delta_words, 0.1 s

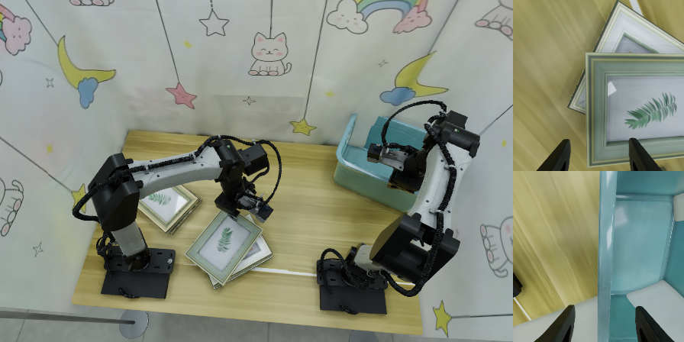R 377 749 369, -10 98 19, 43 -13 89, 54. L -43 843 303, 12 96 -24, -57 -13 -81, 49. Camera 955, 0 89 46, 100 -1 0

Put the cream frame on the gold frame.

R right 0 tipaway 0 L left 4 down 36 near 3 tipnear 1 cw 1 tipleft 1 open 1
